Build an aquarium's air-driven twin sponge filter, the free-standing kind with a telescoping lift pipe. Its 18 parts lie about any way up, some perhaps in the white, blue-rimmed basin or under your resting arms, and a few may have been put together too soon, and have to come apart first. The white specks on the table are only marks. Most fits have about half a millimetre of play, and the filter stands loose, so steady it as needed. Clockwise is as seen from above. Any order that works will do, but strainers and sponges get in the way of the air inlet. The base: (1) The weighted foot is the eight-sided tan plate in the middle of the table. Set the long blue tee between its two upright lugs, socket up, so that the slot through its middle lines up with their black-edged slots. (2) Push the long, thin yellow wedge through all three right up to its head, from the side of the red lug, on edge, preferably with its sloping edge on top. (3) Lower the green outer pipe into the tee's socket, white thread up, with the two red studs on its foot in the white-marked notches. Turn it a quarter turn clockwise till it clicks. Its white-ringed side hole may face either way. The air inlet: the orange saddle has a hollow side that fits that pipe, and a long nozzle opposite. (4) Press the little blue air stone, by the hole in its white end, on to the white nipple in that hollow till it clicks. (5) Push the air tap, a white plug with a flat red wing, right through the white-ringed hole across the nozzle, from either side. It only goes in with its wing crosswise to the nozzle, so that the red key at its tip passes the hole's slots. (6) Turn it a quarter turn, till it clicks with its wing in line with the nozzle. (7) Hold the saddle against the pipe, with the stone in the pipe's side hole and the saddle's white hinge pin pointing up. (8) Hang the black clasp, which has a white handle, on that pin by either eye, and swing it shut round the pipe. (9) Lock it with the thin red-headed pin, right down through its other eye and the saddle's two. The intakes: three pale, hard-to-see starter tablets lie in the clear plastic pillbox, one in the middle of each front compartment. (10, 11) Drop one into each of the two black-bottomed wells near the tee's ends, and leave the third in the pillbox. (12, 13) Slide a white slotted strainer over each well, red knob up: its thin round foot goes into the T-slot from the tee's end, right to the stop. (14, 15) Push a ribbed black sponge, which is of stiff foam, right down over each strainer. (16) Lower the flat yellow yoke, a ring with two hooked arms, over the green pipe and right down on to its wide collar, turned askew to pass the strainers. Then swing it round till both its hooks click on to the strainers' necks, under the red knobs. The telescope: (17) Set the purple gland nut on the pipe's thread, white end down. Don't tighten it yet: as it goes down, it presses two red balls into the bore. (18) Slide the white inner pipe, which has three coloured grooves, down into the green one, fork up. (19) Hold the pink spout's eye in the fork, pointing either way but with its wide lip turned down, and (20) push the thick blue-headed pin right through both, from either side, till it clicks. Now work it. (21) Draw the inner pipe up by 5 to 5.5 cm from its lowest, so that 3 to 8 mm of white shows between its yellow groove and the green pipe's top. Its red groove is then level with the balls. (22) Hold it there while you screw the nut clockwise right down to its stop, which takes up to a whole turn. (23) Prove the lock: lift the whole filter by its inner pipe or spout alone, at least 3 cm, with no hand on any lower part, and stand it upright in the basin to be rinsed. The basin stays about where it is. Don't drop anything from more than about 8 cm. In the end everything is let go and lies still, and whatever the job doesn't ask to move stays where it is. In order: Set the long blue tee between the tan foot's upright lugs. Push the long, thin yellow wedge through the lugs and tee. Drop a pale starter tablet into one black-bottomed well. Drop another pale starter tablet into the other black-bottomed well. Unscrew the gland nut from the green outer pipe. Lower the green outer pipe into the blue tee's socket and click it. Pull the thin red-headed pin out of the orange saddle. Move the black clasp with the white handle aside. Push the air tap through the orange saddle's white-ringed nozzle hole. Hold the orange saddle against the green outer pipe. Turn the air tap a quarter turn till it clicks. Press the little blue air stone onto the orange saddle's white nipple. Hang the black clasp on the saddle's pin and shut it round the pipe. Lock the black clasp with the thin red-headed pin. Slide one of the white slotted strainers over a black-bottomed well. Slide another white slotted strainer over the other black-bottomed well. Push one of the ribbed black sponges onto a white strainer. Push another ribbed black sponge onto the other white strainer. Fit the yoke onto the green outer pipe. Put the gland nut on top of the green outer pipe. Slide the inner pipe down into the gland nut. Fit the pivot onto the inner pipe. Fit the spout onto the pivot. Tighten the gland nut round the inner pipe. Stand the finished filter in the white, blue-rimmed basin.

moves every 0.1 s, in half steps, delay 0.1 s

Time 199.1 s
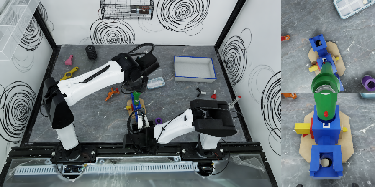C558 R504701337483556581598500521054 L498663362506592537599500483021

hold
hold
hold
hold
hold
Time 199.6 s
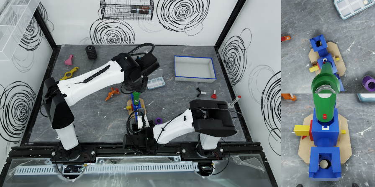C558 R505700337483554582598498521054 L498663362506592538599500483021

L501498501500502500490
L503500500
L503502500501504499490
L503506500
L503506500
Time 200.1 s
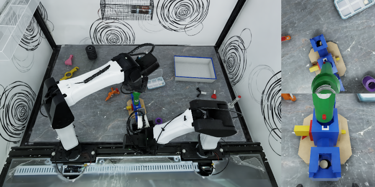C558 R505700337483554582598499520054 L498664362506593537599501483022

L506504503
L509504502
L509506502
L509508502
L509512505
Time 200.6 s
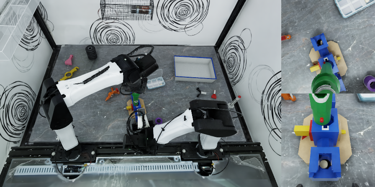C558 R505700337483554582598499520054 L497664361506592538599500483022

L510512504
L510512504
L512512505
L512512505
L512512505
L512512505
L510512504
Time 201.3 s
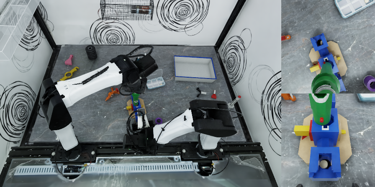C558 R505700337483554582598499520054 L497664361507592538598500482022

L509510505
L509510505
L509510505
L507510504
L507510504
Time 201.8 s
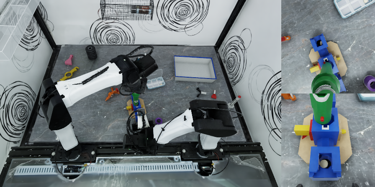C558 R505700337483555582598499520054 L497664362507592538598500481022

L507510504
L507510504
L507510504
L507510504
L507502504
L506494503
L509492502
L511490499500502500490
L510490501
L507490501
L503488500
L501486499
L501486499
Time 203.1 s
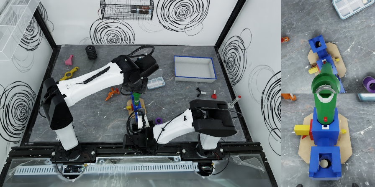C558 R505700337483555582598499520054 L498665362507592538598500481022

L501486499
L500486497
L500490497
L496496496
L494500495
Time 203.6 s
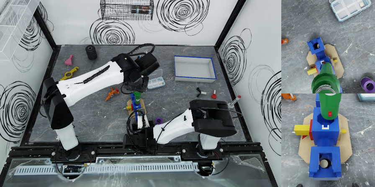C558 R505700337483555582598499520054 L499663363508592539598499481022

L494502495
L497500497
hold
hold
hold
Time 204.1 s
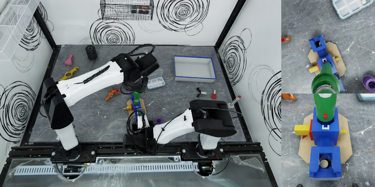C558 R505700337483555582598499520054 L499663362507592538598500481022

hold
L501500501
L503502500
L503504500
L504506501
L503508503
L503510503
L503514503
L501516501
L501520501
L500522500
L500518500
L500514500
